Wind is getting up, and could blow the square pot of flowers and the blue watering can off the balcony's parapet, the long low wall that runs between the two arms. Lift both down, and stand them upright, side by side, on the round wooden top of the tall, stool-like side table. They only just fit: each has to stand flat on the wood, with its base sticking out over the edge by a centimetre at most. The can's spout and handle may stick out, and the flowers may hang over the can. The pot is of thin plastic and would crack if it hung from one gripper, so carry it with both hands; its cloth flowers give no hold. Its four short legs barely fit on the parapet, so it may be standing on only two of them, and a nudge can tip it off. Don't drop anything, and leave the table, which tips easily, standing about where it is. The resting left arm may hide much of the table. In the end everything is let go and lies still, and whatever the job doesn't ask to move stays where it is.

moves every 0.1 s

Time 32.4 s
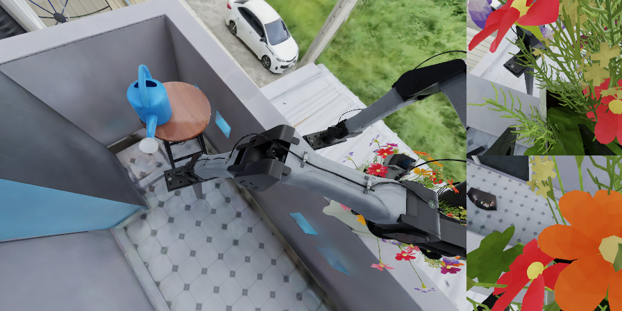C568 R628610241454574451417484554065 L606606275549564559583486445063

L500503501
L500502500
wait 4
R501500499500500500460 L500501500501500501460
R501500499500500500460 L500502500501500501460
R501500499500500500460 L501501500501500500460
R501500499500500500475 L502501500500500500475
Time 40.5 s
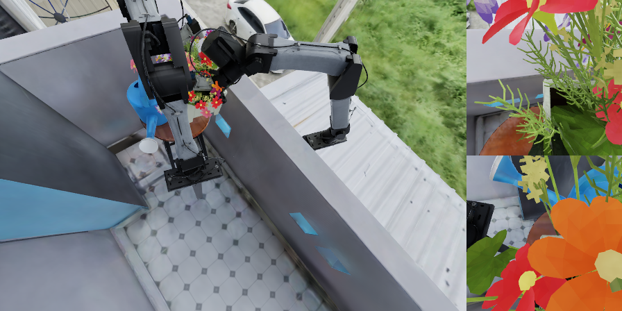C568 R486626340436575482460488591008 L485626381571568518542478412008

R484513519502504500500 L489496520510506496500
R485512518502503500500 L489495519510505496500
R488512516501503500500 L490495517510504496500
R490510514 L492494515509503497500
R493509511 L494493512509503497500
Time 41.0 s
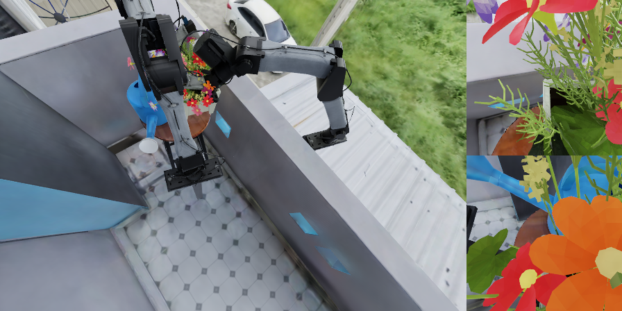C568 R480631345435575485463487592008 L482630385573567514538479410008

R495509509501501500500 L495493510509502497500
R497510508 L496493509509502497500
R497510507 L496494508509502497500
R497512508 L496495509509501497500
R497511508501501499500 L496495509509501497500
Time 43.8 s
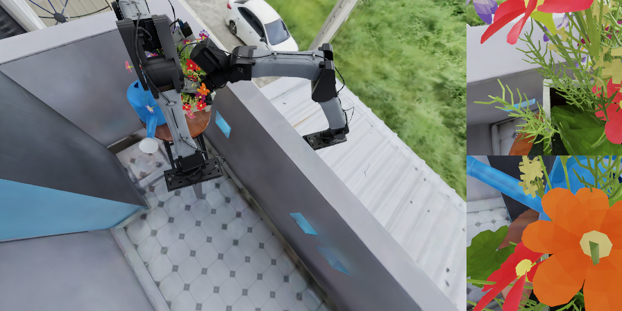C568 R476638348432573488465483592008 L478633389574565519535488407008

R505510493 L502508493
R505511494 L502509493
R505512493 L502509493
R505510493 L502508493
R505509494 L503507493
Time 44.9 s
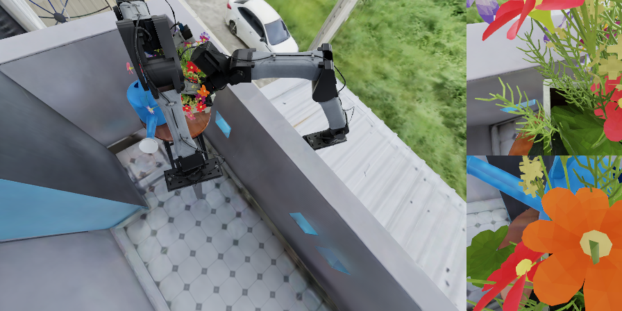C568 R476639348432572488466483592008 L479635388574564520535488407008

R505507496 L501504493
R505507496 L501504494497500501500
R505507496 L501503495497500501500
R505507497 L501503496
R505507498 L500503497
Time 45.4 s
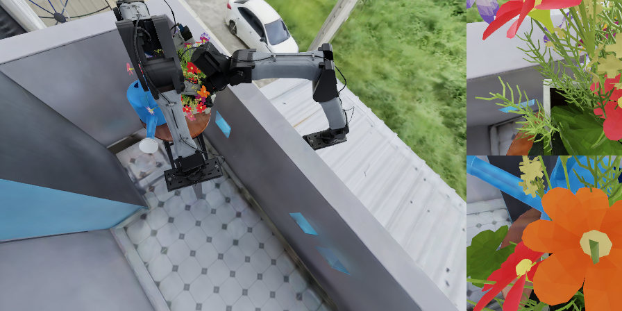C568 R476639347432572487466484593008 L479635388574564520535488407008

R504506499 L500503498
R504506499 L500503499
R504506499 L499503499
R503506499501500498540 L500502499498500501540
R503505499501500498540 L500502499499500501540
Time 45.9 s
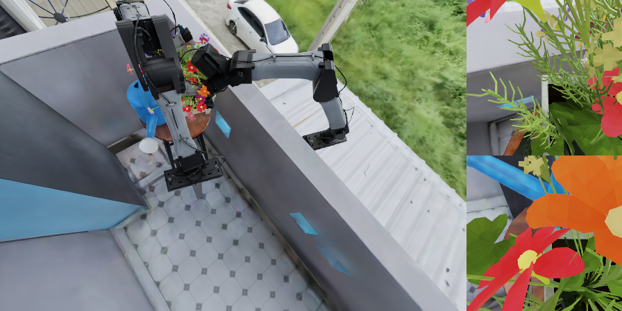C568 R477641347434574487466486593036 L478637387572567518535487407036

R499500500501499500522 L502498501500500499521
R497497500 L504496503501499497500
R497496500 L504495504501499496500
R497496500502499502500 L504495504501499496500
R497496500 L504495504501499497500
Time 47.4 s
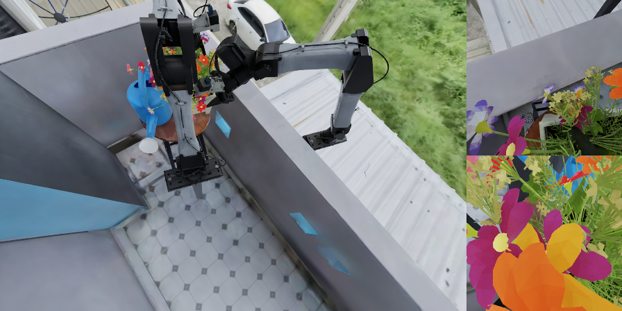C568 R495634350432573489453469583048 L493622392555583509527493404047

R529484490517480509500 L522494504497497523500
R528483489517480509500 L522493502497496523500
R526484486518480507500 L521492499498495522500
R525485485519481505500 L521491498499494521500
R522485483520482502500 L521494495500493520500
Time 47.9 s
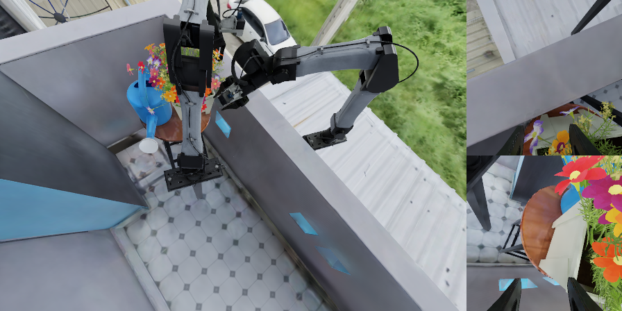C568 R507633347433573489438453563048 L506621391534594505527495404047

R520486480521483499500 L521493494501493519500
R517485480521486497500 L520493491502493519500
R514485483520488496500 L518494491503493518500
R507482489516492499500 L509495494503493514500
R501476492514494503500 L505497494503493512500
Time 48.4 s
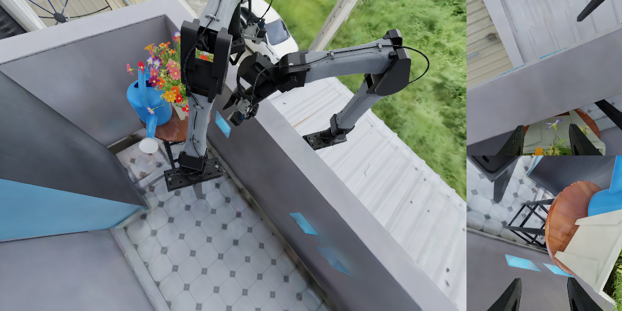C568 R516636340445583496423451541048 L517619387518598507530501405047

R498472493513495505500 L504500494503494511500
R498472492512496505500 L504502494503495511500
R497471492510496506500 L506502495503496509500
R496471494508497506500 L503501497503496508500
R497473495507497507500 L501501497503496508500
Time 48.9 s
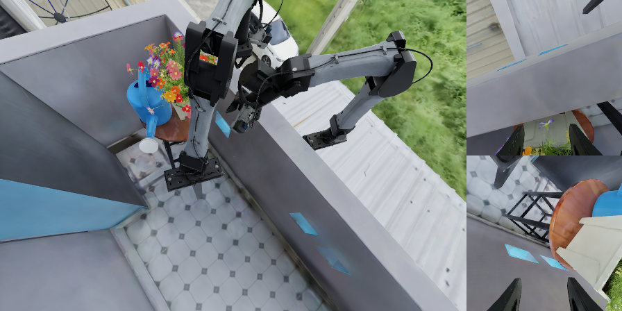C568 R519636338448586504419450531048 L521619384509599508532505406047

R497475495507497508500 L501501498503497507500
R499477494506496508500 L502501497503497507500
R501482494506496507500 L502501498503497507500
R502488495504497505500 L500500499503497506500
R501490496502498503500 L498500501503498505500
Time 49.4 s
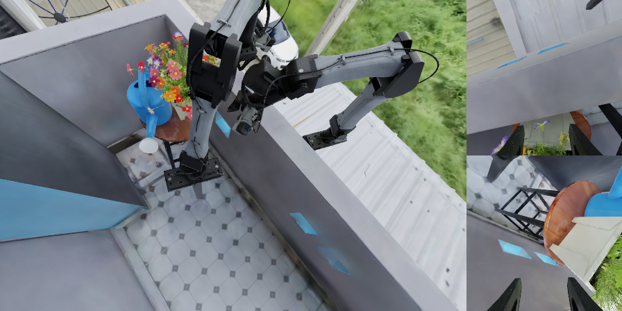C568 R519633337445583508420445526048 L523620382505599509533507406047

R499490496501498504500 L496500502503498504500
R498489495501498504500 L496500502503498504500
R499489495500498504500 L496500501502499504500
R499489495500498504500 L496500501502499504500
R499490496500499503500 L497500501502499503500
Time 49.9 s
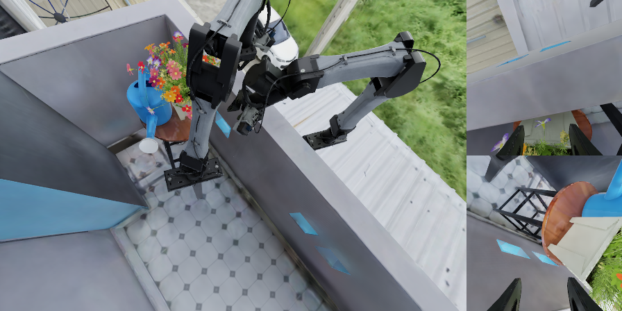C568 R519631337443582508421443524048 L522620383503599511534510407047

R499494497
R499498498
hold
hold
hold
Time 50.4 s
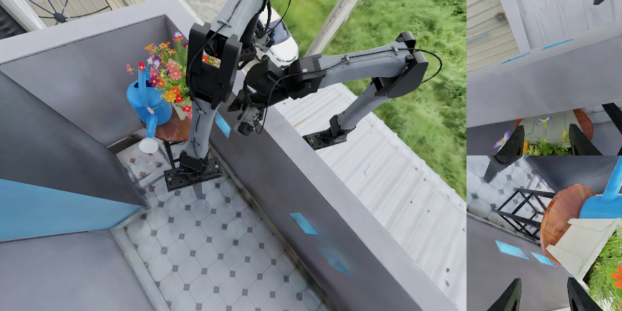C568 R519630336443582508422443524048 L522620383501599512535511407047

hold
hold
hold
hold
hold
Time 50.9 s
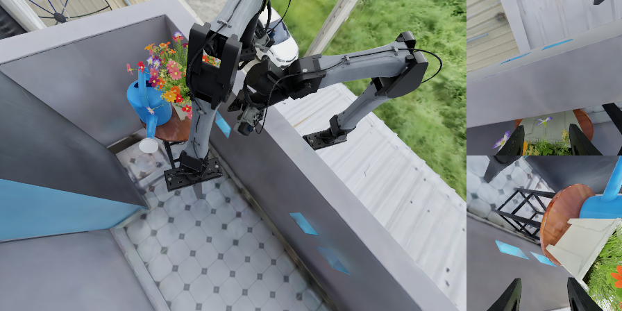C568 R519630336443582508422443524048 L522620383501599512535511407047

hold
hold
hold
hold
hold
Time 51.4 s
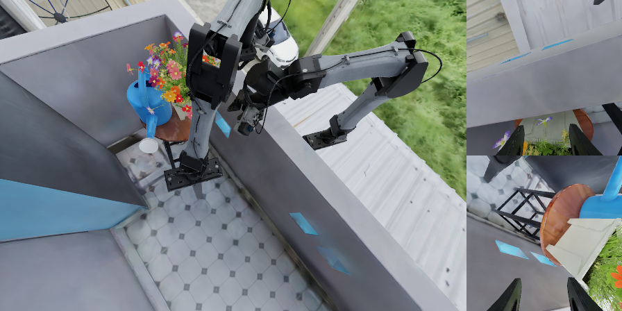C568 R519630336443582508422443524048 L522620383501599512535511407047

done
